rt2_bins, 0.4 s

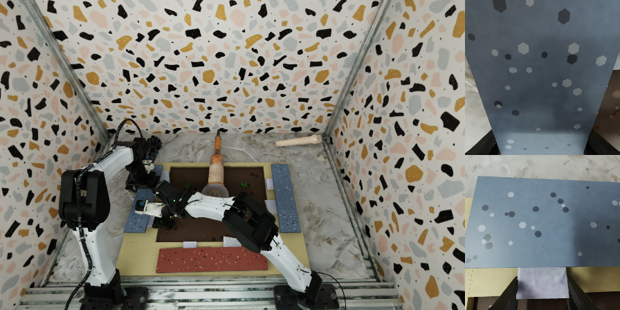R 259 219 45, 3 66 -75, 100 -4 0, 47. L 381 277 59, -5 0 -100, -3 -100 0, 76. Camera -125 -61 897, 64 -2 -77, -2 -100 1

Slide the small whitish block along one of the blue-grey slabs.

0 128 128 128 128 127 128 156 128 128 128 128 128 128 80
